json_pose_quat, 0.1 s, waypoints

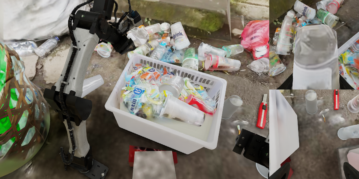R 277 -277 302, 47 -1 -88, 0 -100 1, 94. L 471 248 317, 60 -30 -74, -53 -84 -8, 61. Camera 20 -15 832, 44 24 -87, 46 -89 -1
{"right": {"position": [0.277, -0.277, 0.302], "rotation": [0.004, 0.970, 0.002, 0.243], "gripper": 0.094}, "left": {"position": [0.471, 0.248, 0.317], "rotation": [0.061, 0.893, -0.274, 0.352], "gripper": 0.061}}

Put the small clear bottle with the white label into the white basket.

{"left": {"position": [0.422, 0.175, 0.320], "rotation": [0.115, 0.868, -0.371, 0.309], "gripper": 0.058}}
